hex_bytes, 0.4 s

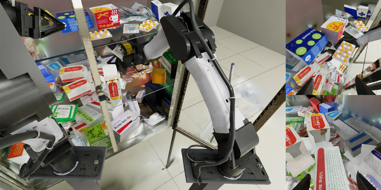R -166 429 631, -93 35 8, 7 -4 100, 71. L -238 153 425, 53 43 73, 82 -3 -58, 65. Camera 482, 0 70 72, 100 0 0

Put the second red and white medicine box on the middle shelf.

8008008048068078055078008008008008008004A2
